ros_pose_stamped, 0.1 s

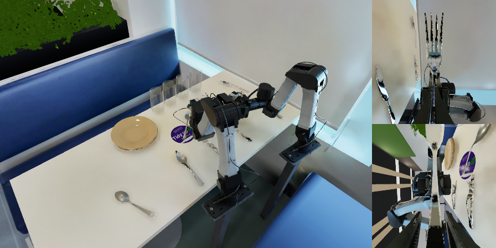R 296 -14 157, 26 97 0, -2 0 -100, 45. L 364 2 153, 29 -96 -1, 2 -1 100, 6. Camera -283 630 901, 59 -40 -71, -56 -83 0
right_pose: {position: {x: 0.2963, y: -0.0143, z: 0.1571}, orientation: {x: -0.702, y: 0.099, z: -0.088, w: 0.700}}
right_gripper: {position: 0.0446}
left_pose: {position: {x: 0.3640, y: 0.0017, z: 0.1532}, orientation: {x: 0.703, y: 0.109, z: 0.095, w: 0.696}}
left_gripper: {position: 0.0061}

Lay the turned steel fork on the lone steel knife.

right_pose: {position: {x: 0.3100, y: -0.0228, z: 0.1572}, orientation: {x: -0.698, y: 0.123, z: -0.117, w: 0.695}}
right_gripper: {position: 0.0445}
left_pose: {position: {x: 0.3511, y: -0.0015, z: 0.1559}, orientation: {x: 0.708, y: 0.079, z: 0.071, w: 0.699}}
left_gripper: {position: 0.0000}
